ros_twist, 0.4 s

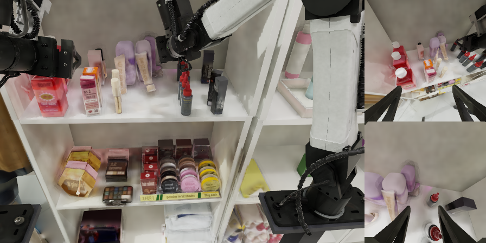R 460 -61 131, 89 5 -45, 12 -98 14, 53. L 262 198 191, 87 -22 -44, -25 -97 0, 94. Camera -257 2 420, 79 -12 -61, -10 -99 5

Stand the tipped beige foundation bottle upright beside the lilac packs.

right_twist: {linear: {x: -0.019, y: 0.078, z: -0.018}, angular: {x: -0.01, y: 0.13, z: 0.19}}
right_gripper: {position: 0.052}
left_twist: {linear: {x: 0.000, y: 0.000, z: 0.000}, angular: {x: 0.00, y: 0.00, z: 0.00}}
left_gripper: {position: 0.094}
